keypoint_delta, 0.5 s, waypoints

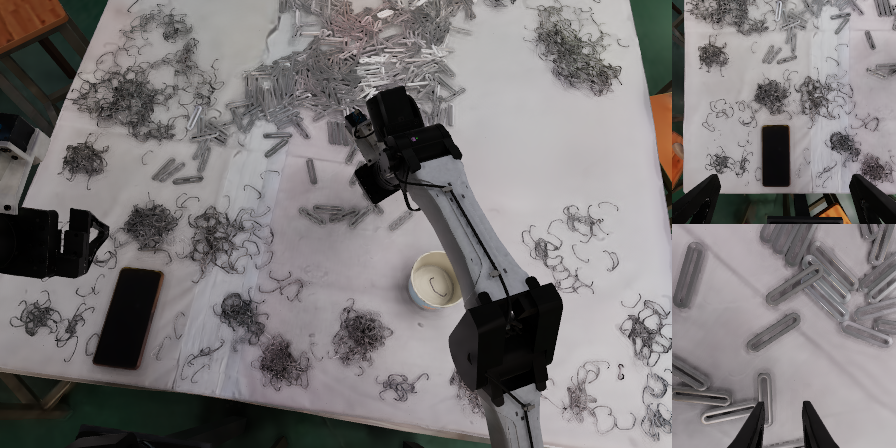R 86 706 353, -11 95 30, 84 -7 53, 29. L -308 462 169, 5 89 45, 99 1 -13, 95. Camera 761, 1 93 35, 100 -1 0

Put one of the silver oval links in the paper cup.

R495515500493501489500503495 L500500500
